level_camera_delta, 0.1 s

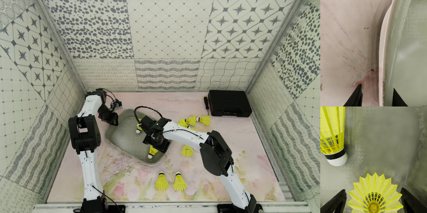R -28 840 412, -11 98 14, 89 16 -42, 80. L -279 846 564, 25 97 1, 85 -21 -49, 35. Camera 878, 0 77 64, 100 0 0

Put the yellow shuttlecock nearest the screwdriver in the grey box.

R517436494510487507501 L501434493510500494507
